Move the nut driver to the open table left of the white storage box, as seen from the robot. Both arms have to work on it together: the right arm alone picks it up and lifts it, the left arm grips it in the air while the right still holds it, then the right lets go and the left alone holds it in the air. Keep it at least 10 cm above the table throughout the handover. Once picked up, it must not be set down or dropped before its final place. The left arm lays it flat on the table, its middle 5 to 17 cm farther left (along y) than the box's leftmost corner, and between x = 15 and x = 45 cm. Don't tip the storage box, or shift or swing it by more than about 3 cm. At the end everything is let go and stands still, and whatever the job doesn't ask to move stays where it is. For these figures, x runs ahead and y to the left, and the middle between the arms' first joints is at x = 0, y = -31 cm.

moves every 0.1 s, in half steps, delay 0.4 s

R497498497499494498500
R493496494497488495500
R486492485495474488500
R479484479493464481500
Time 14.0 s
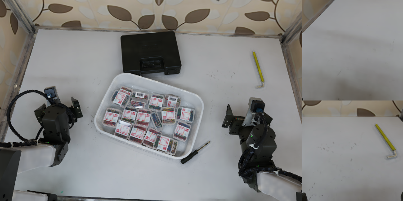C565 R578682331513531594599497487094 L414693340468544584594508532095

R469486472491450474500
R458494467486440471500
R452504463480436467460
R447504462480432467460
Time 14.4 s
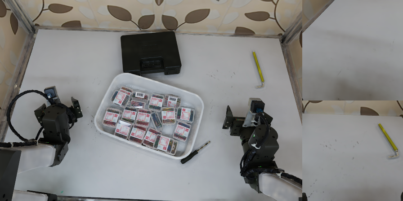C565 R577681330507532595600494495094 L414693340468544584594508532095

R444500463482430468461
R445502459482428468481
R446504455480428469490
R447504453482428470500
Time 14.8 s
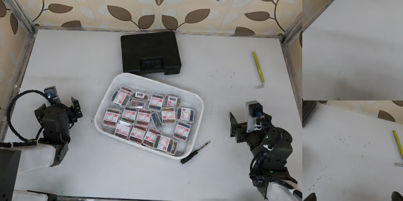C565 R573679324485539591594478525051 L414693340468544584594508532095

R446502449482428470500
R447504447484428470500
R450508444481430472500
R452512442481430472500
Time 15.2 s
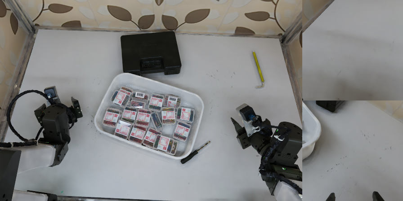C565 R567679319466550579578468554037 L414693340468544584594508532095

R455512439481430474500
R455510439481430474500
R452508436481430474500
R450508435481430474500
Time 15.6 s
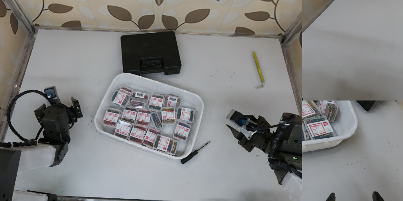C565 R562679314453563562551462577037 L414693340468544584594508532095

R456510435481432474500
R465514436479436471500
R472516438480440469500
R476514439480442469500
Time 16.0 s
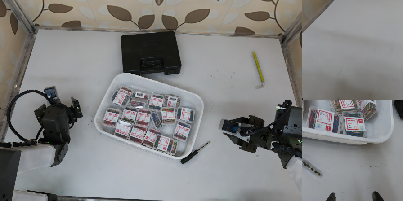C565 R556679308446574540517463591037 L414693340468544584594508532095

R483514445481448474500
R485514450482454476500
R491516458485462481500
R493514460486468483500
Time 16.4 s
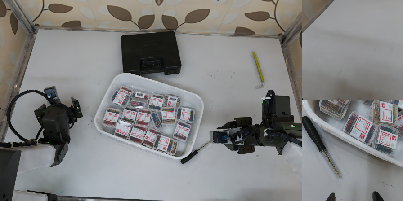C565 R551681302448583519484469594037 L414693340468544584594508532095

R498510470487476486500
R499506475489482488500
R502502480490488493500
R501500482491492495500
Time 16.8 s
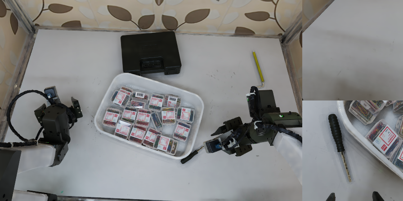C565 R549684299454588507466475590037 L414693340468544584594508532095

R501498482492494498500
R499496483492496500500
R499496483492496500500
R499496483492496500500
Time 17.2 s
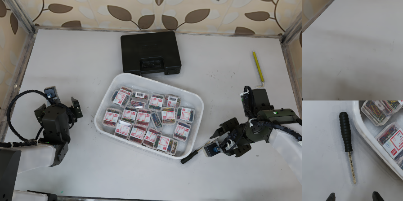C565 R549685298457590503459477588037 L414693340468544584594508532095

R499496483492496500500
R499496483492498500500
R499496483490498499500
R499496483490498499500
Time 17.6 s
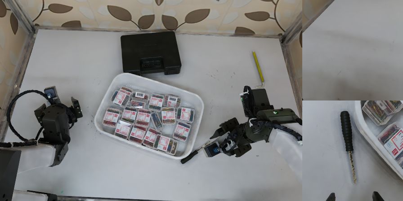C565 R549685298457590503458477588037 L414693340468544584594508532095

R499496483490498499500
R499496483492498500500
R499496483492498500500
R499496483492498500500
R498496485494498500500
R498496487494498500500
R497496489494498500500
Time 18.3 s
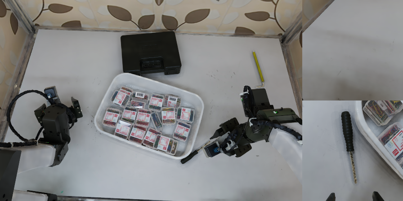C565 R549685297457590502458478588037 L414693340468544584594508532095

R497496489494498500500
R497496489
R498498487494498500500
R498498487494498500500
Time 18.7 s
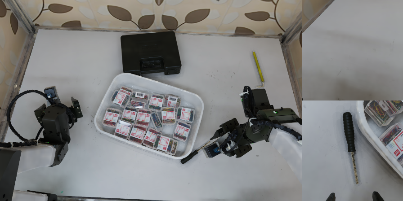C565 R549685297457590502458479588037 L414693340468544584594508532095

R499498489
R498498491
R498498493
R498498493
R494510498496496501495
R489522501496492501495
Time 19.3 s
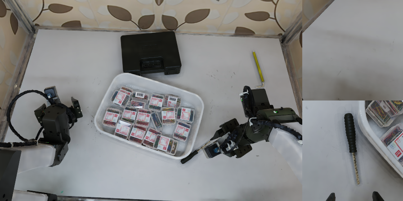C565 R549684296457590501458479588037 L414693340468544584594508532095

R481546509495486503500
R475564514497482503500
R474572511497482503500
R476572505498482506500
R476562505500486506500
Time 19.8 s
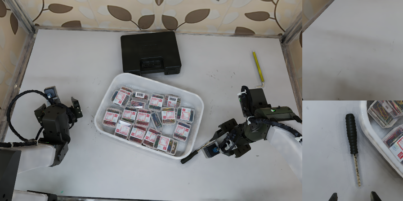C565 R548687297458591498456482588032 L414693340468544584594508532095

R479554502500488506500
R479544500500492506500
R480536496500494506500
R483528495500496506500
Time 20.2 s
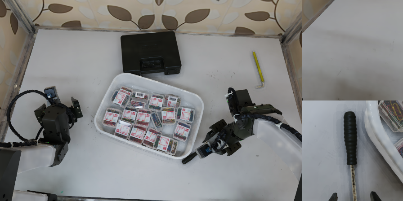C565 R546699299458591492449484584032 L414693340468544584594508532095

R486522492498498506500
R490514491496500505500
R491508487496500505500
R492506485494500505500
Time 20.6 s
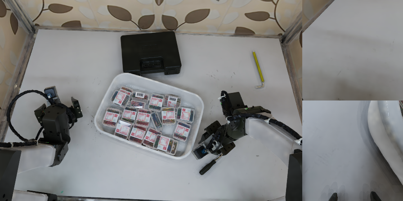C565 R544705300458591491446483582032 L414693340468544584594508532095

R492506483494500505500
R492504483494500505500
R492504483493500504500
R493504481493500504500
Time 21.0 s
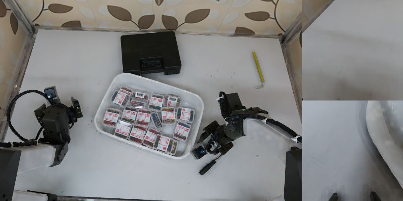C565 R543706301458591493445481582032 L414693340468544584594508532095

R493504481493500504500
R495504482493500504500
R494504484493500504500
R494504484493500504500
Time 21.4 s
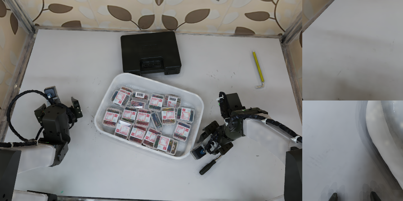C565 R543706301458590493445481582032 L414693340468544584594508532095

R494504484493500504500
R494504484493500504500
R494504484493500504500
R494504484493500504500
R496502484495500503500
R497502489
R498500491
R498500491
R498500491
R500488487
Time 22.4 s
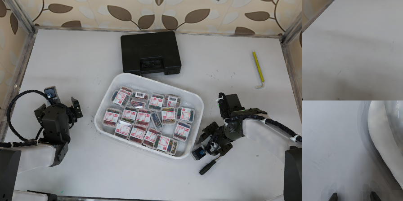C565 R542706300457590492446482582032 L414693340468544584594508532095

R502476486
R510450472498500493516
R517426463500500485516
R529428450501498475509
R540442441501498469500
R545488438497500466500
R546522443495502465500
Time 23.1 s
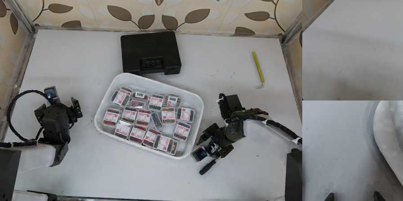C565 R543702296458590490445484582047 L414693340468544584594508532095

R538546457494502469500
R529548479498502477500
R518538501506504485500
R514536510507504490500
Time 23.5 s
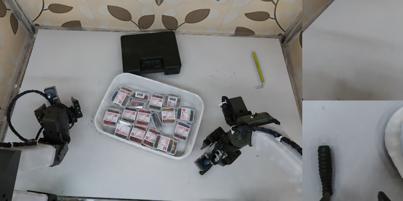C565 R546697288469594489441490580048 L414693340468544584594508532095

R509528511507502492500
R507522512506502493500
R507512512506502493500
R508508509506502495500
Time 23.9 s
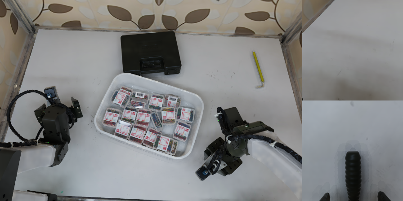C565 R549704284476596487441497581048 L414693340468544584594508532095

R508504507504502495500
R509504505504500495500
R509502505504500495500
R509502505504500495500
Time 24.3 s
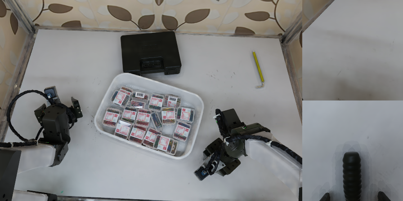C565 R549706285476596488441496581048 L414693340468544584594508532095

R510504503502500494500
R510502503502500494500
R510502503502500494500
R510502503504500495500
R509502505504500495500
R509502505504500495500
R510502503504500495500
R510502503504500495500
R510502503504500495500
R509502505504500495500
R509502505504500495500
R507500504
R508500502
R508500502
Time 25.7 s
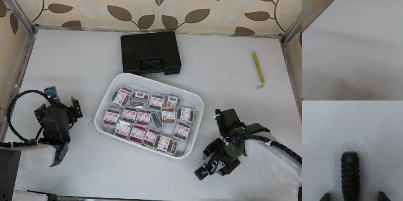C565 R549706285477596488441496581048 L414693340468544584594508532095

R506500502
R506500502
R506500502
R506500502
R505500504
R505500504
R503498503
R503498503
hold
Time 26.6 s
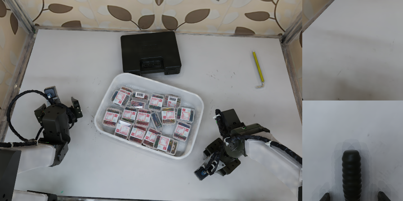C565 R550707285478597488441496581048 L414693340468544584594508532095

R501502502
R500504500
R500506500
R499508502
R499506502
R499506502
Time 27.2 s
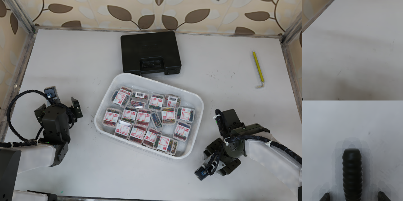C565 R550707285478597489441496581048 L414693340468544584594508532095

R499506502501502498460
R499506502501502498460
R498504506502500501473
R500498508504500501485
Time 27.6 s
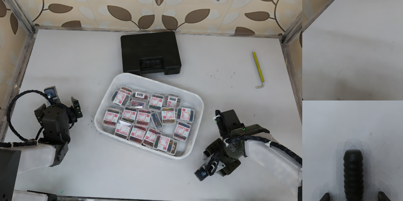C565 R550707284478597488441497581038 L414693340468544584594508532095

R500498508504500501485
R500498508504500501485
R498484508 L500490500500500500465
R498472508 L498480501500500500465
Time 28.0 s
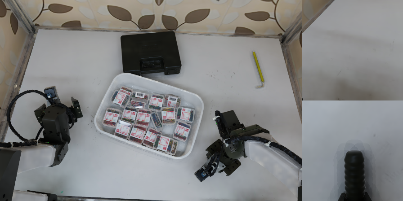C565 R550707284479597488441497581016 L414693340468544584594508532095

R497440510 L498458501500500500482
R494412513 L498438506
R490396514496512505490 L507420506498508493500
R488396505486524511490 L513418500489516486500
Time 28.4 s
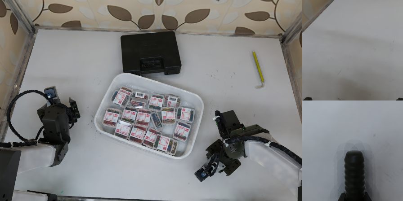C565 R550707284479597488441497581016 L414693340468545584594508532061

R485406496475540520490 L528424491479526479500
R481410492469552528490 L542436483470534475500
R474412497465558534490 L562456474465538471500
R466412503467560536490 L573468465461540470500
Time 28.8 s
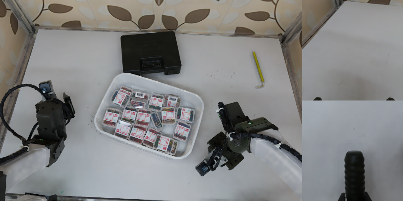C565 R549694289477597492443494582016 L414679342471542586595504530061

R455414510466562538490 L583474459461542468500
R452420513464564539490 L587470459464542467500
R446424522463564541490 L593466458466540465500
R444426527463566541490 L598466458469540464500
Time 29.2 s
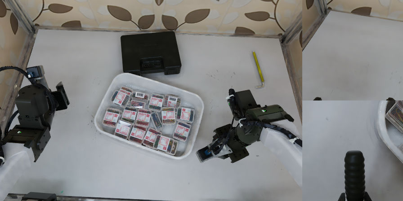C565 R546682290463592489467498594016 L421664342489550586599495516061

R437430536465566542490 L603468459471540464500
R436430542465566542490 L605474460471540464500
R431434551469566543490 L605478460471540464500
R427434558471566544490 L605476460471538464500
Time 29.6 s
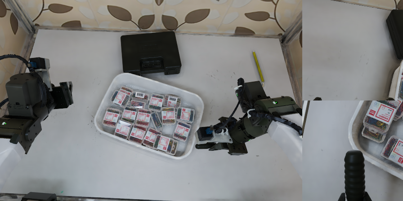C565 R540672293446584490495509599016 L432657338513561578598481499061

R422438561475566543490 L607474462473538465500
R422440561477566543490 L608472465473538465500
R422444561477566543490 L608474465475538464500
R423444565478566546490 L608474467475538464500
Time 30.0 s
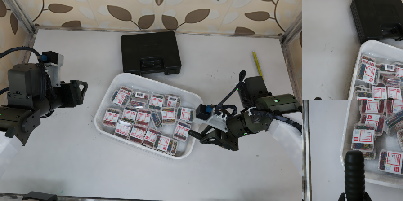C565 R532666298432574496525528593016 L448652334537566566592464484061

R422446569480566546490 L601476467477536464500
R421446573483568545490 L598476472478534467500
R424444576488568542490 L588478476480532469500
R428442577490568541490 L583476480484530470500
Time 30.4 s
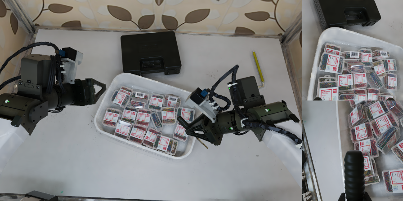C565 R521663304424564509548546575016 L463650330557565550582448474061

R438442576495564540490 L573476486487526473500
R446442572498562537490 L566474488491524474500
R449448567501550532490 L559474492494518477500
R451456561503540526490 L552476494497514482500
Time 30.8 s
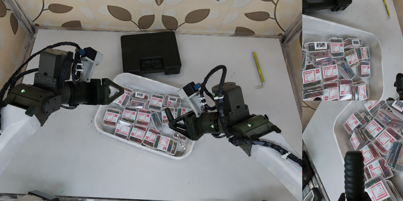C565 R509664309421557523559563550016 L477649327572561533570435469061

R459464555506528521490 L542478498500510487500
R465462548510520515490 L535478502501506490500
R476452541514512515490 L524480503503504490500
R481444536519508514490 L516480503502504492500
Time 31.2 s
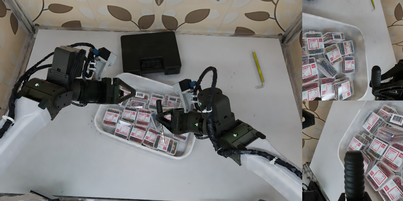C565 R501662314422551537562572531016 L485649325579557523562428468061

R484440533521506514490 L512482501504504495500
R485442531521504514490 L510484501502504494500
R483444528519504514490 L510484501502504494500
R484444527519504512490 L510484501502504494500
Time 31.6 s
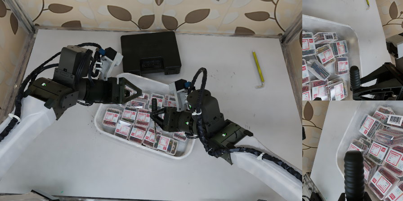C565 R498664316424552540563573525016 L488648325580555522560427468061

R486446527519504512490 L510484501504504495500
R486446527519502512490 L511484499504504495500
R486446527519502512490 L511486499504504495500
R486446527518502511490 L509488498501504496500
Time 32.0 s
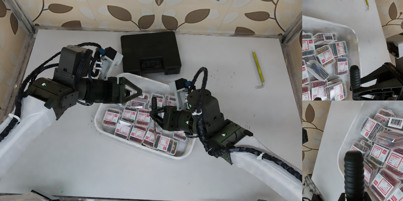C565 R498664316424551541563574525016 L488648325580555522560427468061

R486446527519502512490 L509488498
R486446527519502512490 L509488498
R488448528518502511490 L507490498
R488448528518504511490 L507492498
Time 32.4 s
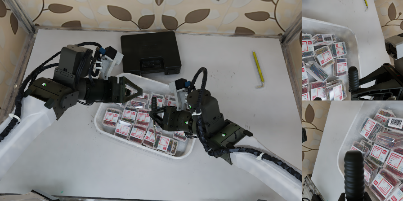C565 R498664316424551541563574525016 L488648326581555523559426467061

R488448528518504511490 L507494498
R488450528518504511490 L507494498
R486448527518502511490 L507492498
R486448525518502511490 L507492498
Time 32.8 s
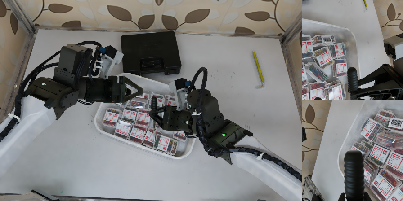C565 R498664317424551541563574525016 L488647326581554523559426467061

R486450525518502511490 L507492498
R486450525518502511490 L507492496
R488450528518502511490 L507492496
R488450526518502511490 L505494497
R488450528518502511490 L505494497
R488450528518504511490 L505494497
R488450528518504511490 L503494497
R494472513508502507490 L512506495501502498487
R501494496500500500490 L519516491501502498487
R501494498 L537538488501502498494
R500488500 L548562487
R496480505507500506490 L552566494
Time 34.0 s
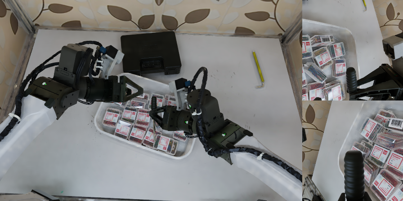C565 R498664317424551541563574524016 L489647326581554522558426467054

R493474508510500507490 L552560507
R493472510510500507490 L545544517504494499500
R493470510510500507490 L540534520504494499500
R493470510510500507490 L528522519504494499500
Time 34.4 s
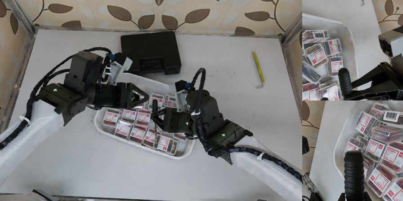C565 R499666315426555539565573521016 L497655321582554518557425466048

R492470512512500508490 L518518516504494499500
R492468512512500508490 L509512511504494499500
R492468512512500508490 L502510509
R492468512512500508490 L499512504
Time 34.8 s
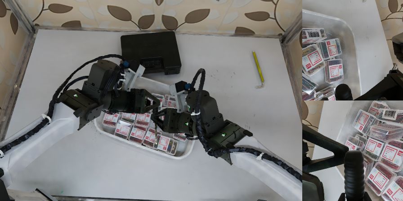C565 R499667315426556538565573521016 L503660323582554519557425466048

R492468512512500508490 L497514503
R492468512512500508490 L498514501
R492468512512500508490 L498514501
R493470510510500507490 L498514501
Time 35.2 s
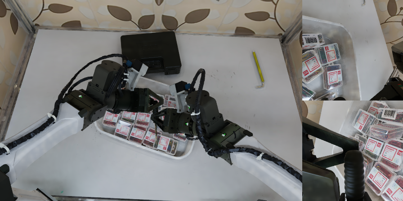C565 R499667315426556538565573521016 L505660324583552521556425465048

R493474508508500507490 L498514501
R496478507507500506490 L498514501
R496480505507500504490 L498514501
R497482503505500504490 L498514501
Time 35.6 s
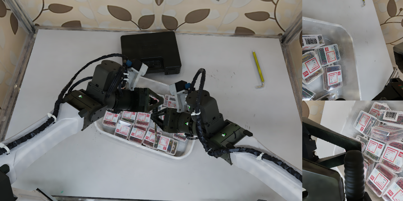C565 R498666316425554539564573522016 L505660324583552521556425465048

R497484503 L498514499
R499486504 L498510499
R499486504 L500506500
R499486504
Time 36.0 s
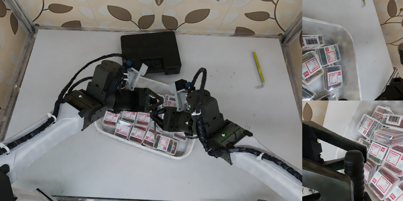C565 R498665316425553540564573523016 L504660324582552521557425465048

R499486502
R499486502
R499486502
R499488502
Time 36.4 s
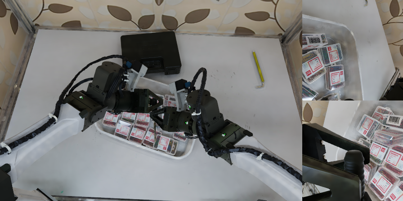C565 R498665316425552540564574523016 L504661324582553522557426466048

R499488502
R499488502
R498488501
R498488501
R499488502
R499488502
R499488502 L500500500500500500460
R499488502 L500500500500500500460
R499488502 L500500500500500500472
R498490501 L501498496500502500483
R498490501 L501498498500502500484
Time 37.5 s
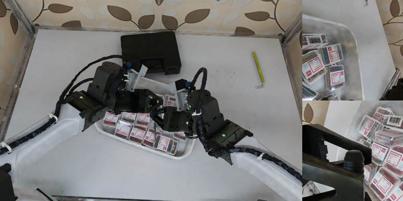C565 R498664316425552540564574523016 L504662324582553522557426466028

R498490501 L501498498500502500484
R498490501
R498490501
R498490501
